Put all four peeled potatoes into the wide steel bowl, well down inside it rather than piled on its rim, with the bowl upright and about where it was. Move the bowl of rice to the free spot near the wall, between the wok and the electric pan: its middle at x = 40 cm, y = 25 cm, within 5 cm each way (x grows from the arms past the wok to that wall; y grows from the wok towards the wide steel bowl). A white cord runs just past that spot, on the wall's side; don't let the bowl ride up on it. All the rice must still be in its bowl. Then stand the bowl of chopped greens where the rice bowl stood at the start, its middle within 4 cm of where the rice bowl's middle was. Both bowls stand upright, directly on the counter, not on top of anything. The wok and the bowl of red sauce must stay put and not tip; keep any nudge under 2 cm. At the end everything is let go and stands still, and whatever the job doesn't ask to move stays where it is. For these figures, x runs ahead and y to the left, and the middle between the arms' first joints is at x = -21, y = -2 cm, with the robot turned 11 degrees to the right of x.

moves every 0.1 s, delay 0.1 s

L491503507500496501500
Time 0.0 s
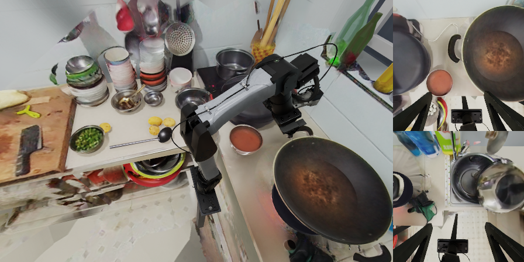C552 R614622196544589513526501403092 L575621353545589512524501403093

L482505513499491502500
L464509525499484503500
L450508534499478504500
L440509539499474504500
L439511541499473505500
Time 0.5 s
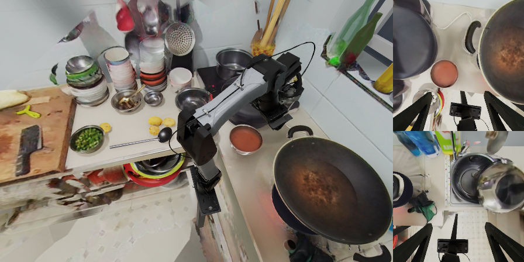C552 R614622196544589513526501403092 L563625362537591517543499410093

L437514541498475505500
L437515540498477505500
L436516538497479505500
L438517535496480504500
L438520534495479504500
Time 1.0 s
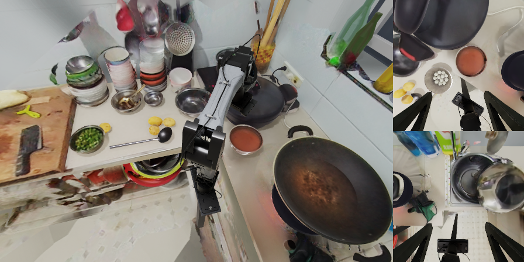C552 R614622196544589513526501403092 L535632381520595525577500437093

L438522533494478503500
L437523531495476502500
L435524529494474503500
L433526523493472503500
L430527520492469503500
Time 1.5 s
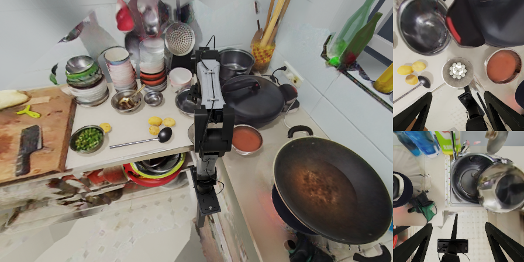C552 R614622196544589513526501403092 L508642394508598521595498470093

L427527514493466502500
L426527511493463502500
L426527507494465502500
L426526505494467501500
L426526505496468501495
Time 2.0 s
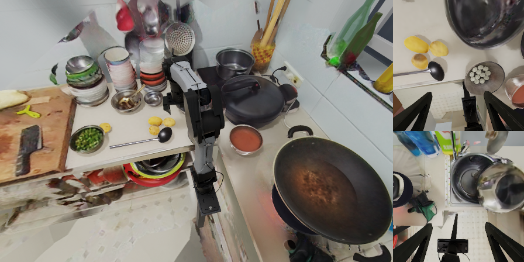C552 R614622196544589513526501403092 L479657398502600507599497516093

L427528506497469501495
L434531505497470501500
L440532505497471501500
L454525505498477501500
L464518505499481502500
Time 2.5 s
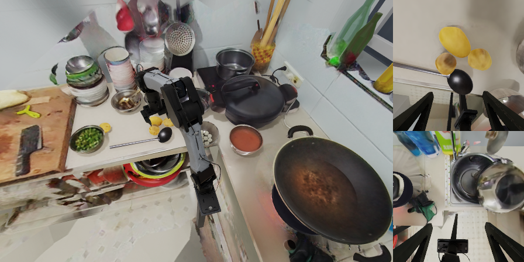C552 R614622196543589513526501403092 L454674398504600498585498553088

L477506506501488503500
L483498506502493503500
L487494506502496503500
L488494506502497503500
L489495504502498503500
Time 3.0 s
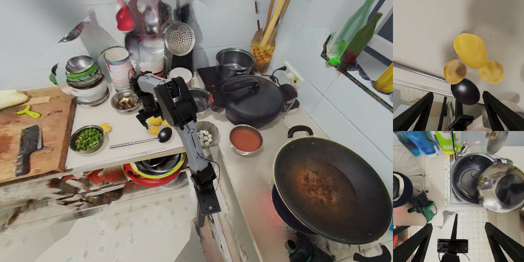C552 R614622196543589513526501403092 L450678398505600497578498563088

L490495504502498503500
L491496503501499502500
L494497502
L497499501
hold
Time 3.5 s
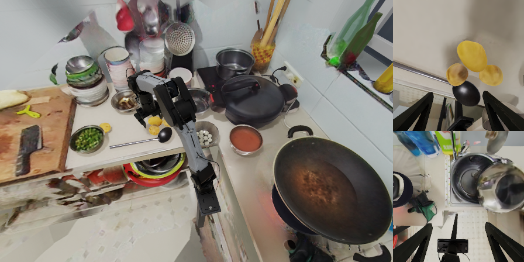C552 R614622196543589513526501403092 L447677399503600499577499564088

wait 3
L501509497
L502518494
L504527492
L508533488497500498500
L507531491
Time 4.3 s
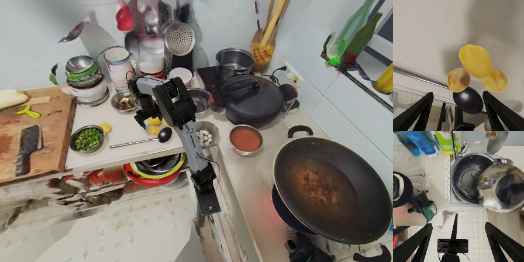C552 R614622196543589513526501403092 L446681400501600500577499564088

L506531492497500498500
L506529493497500498500
L506528494497500497500
L506520493497500497500
L506514493498500498500
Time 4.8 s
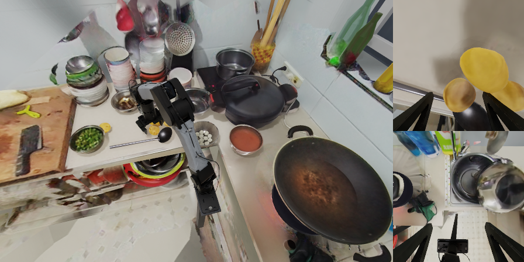C552 R614622196543589513526501403092 L445690400500600500577500564088

L507510493
L507508493
L507507493
L506506493
L505504495
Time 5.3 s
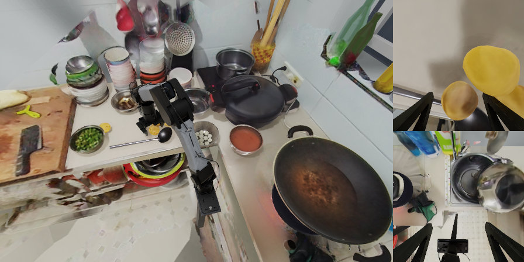C552 R614622196543589513526501403092 L446693399501600499577500564088

L502501498
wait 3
L500498500
L500498501
L500498501
L500498501
L500498501
L500498501
L500498501500500500460
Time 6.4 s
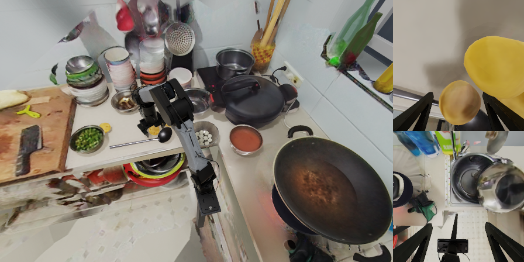C552 R614622196543589513526501403092 L447694398502600498577500564088

L500497501500500500460
L500497501500501500461
L500497501500501500472
L498486503503500502473
L496475505506500505473
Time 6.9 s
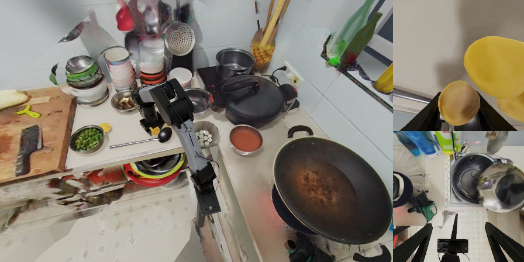C552 R614622196543589513526501403092 L447694398502600498577500564056

L496455507508499507490
L499440506508498507490
L505439508507497506490
L506442514506496506490
L517454523505494504490
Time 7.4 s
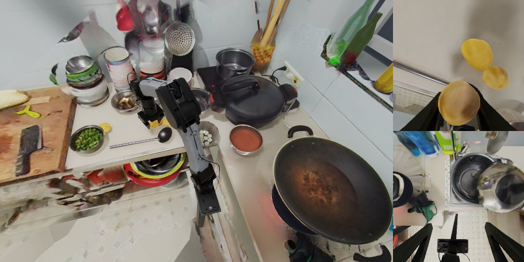C552 R614622196543589513526501403092 L448677398497600504575499566056

L527464532504493503490
L541476543504490502490
L549484550504488502490
L554491554504486501490
L556497554503484500490
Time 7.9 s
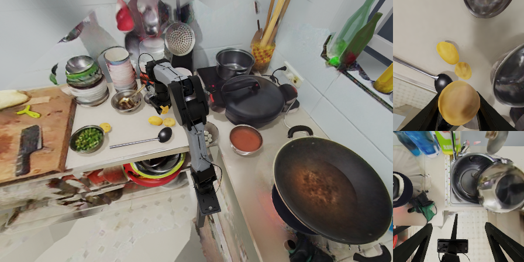C552 R614622196543589513526501403092 L463665412494599509571497571056

L555505553501483500490
L555507552500482500490
L551507550500483500490
L547505548501484501490
L535505537501486501490
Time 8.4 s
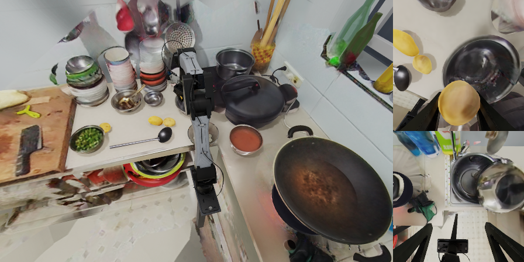C552 R614622196543589513526501403092 L487664433494599511560495580056

L527506529501488502490
L514506517500492502490
L505506510499495502490
L501507505498497502490
L500507505
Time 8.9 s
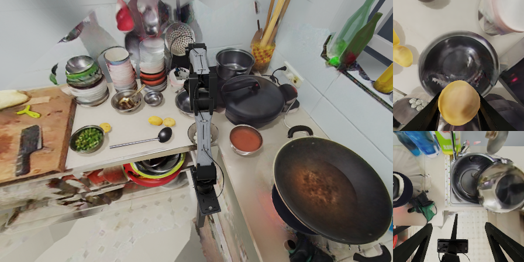C552 R614622196543589513526501403092 L496664441494599512551493586056

L500508504
L501508504
L501507503
L502504502
L502500501
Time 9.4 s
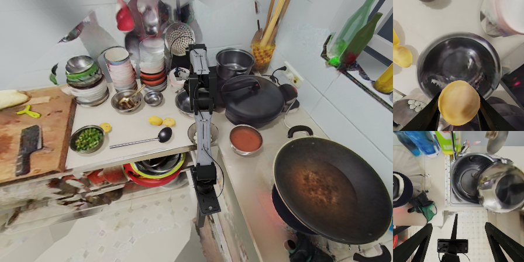C552 R614622196543589513526501403092 L496666441492599510549495587056

L501498501
hold
hold
hold
hold
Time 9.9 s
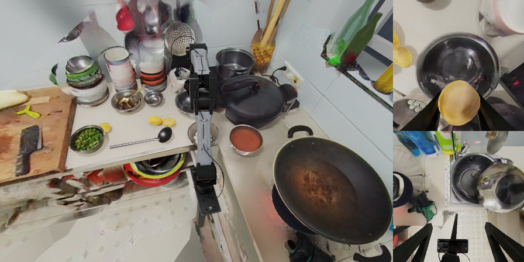C552 R614622196543589513526501403092 L496666442492599510550495587056

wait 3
L494509503
L487517507
L480530510
L474540511
L476546505496500500490
L482550498493501499490
L490547496492502499490
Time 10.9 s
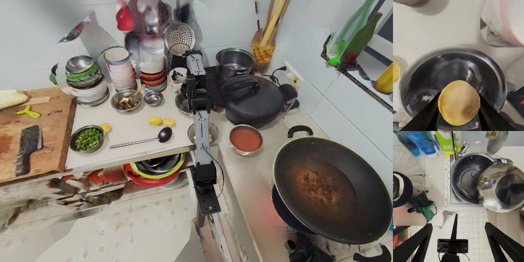C552 R614622196543589513526501403092 L490677447491599511549494587056

L494543495493502498490
L494535496494501499490
L494530496495501499490
L494521496497501499490
L494513497
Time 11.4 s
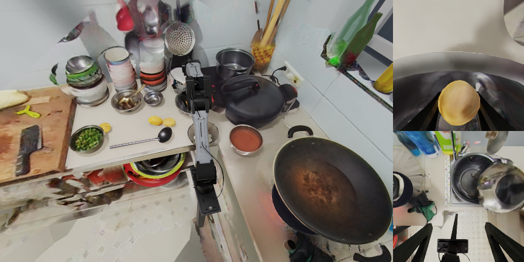C552 R614622196543589513526501403092 L490690447492600504550500587056

L494506496
L494506495
L494506495498500499514
L494506495498500499511
L495506495498500499509
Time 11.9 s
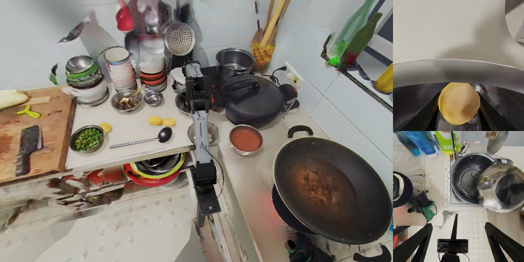C552 R614622196543589513526501403092 L489691448492600505550500587062

L497506495
L499505496
L500502498
hold
hold
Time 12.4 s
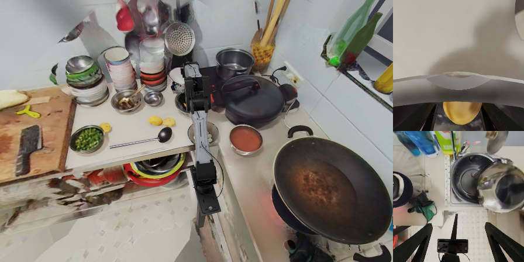C552 R614622196543589513526501403092 L488692447492600503550501587067

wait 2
L501490502502500500500
L500479504505500500500
L500461505509499501500
L501442506512499501500
L500427503514497501500
L500419501515495501500
L492429494512493500500
L484442489509491500500
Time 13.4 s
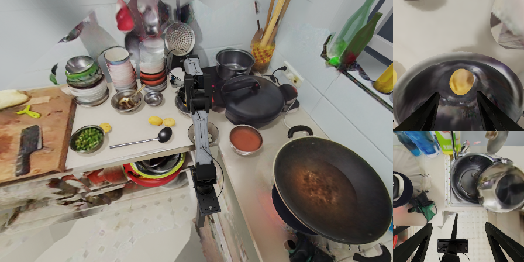C552 R614622196543589513526501403092 L488679446492599510549496587067

L468457479505489498506
L456466471503488498506
L448472462501488497508
L445477457499489496505
L447484456498491496507
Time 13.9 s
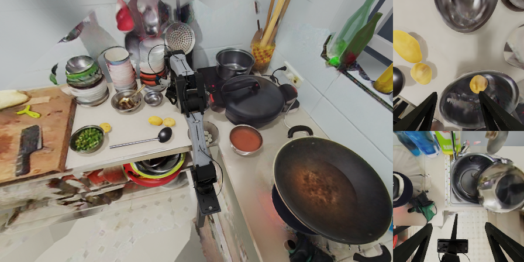C552 R614622196543589513526501403092 L471671434494600506534496594075

L448489457498492496505
L456498462499493496507
L461506467499493496505
L475508477499495497505
L483508488501497498500
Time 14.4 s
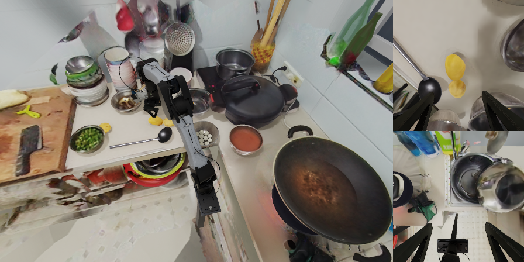C552 R614622196543589513526501403092 L448675415501600498518502598086

L494506497
L500503501
L502500503
L502499503
L501499503
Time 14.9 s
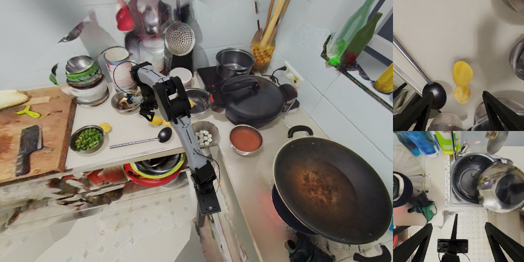C552 R614622196543589513526501403092 L445677413502600498516502599088

L501499503
L501498503
L501498502
L501498502
L501498502
L501498502
L501498501
L500498501
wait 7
L502507502500495500500
L505515504500490500500
L506525502499490500500
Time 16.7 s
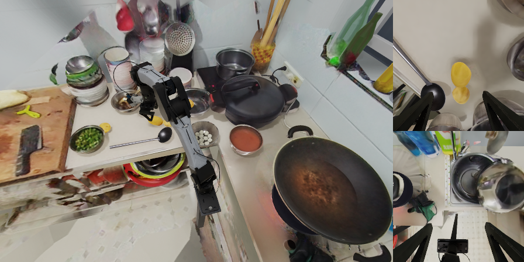C552 R614622196543589513526501403092 L445677414501600500515500599088

L509532499498493499500
L508532498497496498500
L506531498497497498500
L504530499497497498500
L505533498496498498500
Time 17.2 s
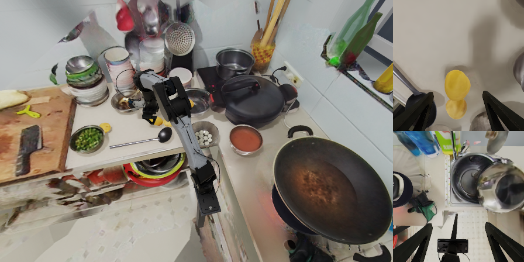C552 R614622196543589513526501403092 L445686416500600502509498600088

L506526496496498497500
L506519495496499497500
L506512496497499498500
L506511496497499498500
L506511496497498498500
L506511496497498498500
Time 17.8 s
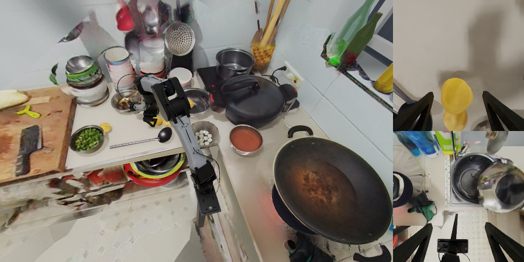C552 R614622196543589513526501403092 L445691416501600501509499600088

L505510497497499498500
L503507499
L502504499
hold
hold
